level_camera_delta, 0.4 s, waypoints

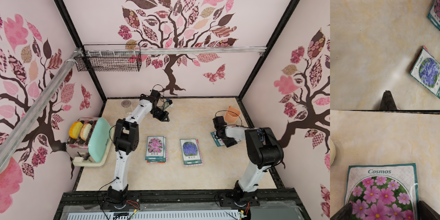R 430 859 491, 60 74 30, 27 17 -95, 88. L 13 771 566, 59 81 3, 60 -41 -69, 0. Camera 881, 0 76 65, 100 1 0

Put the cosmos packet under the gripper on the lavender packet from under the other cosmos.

R490505514499495500501 L500500500500500500501
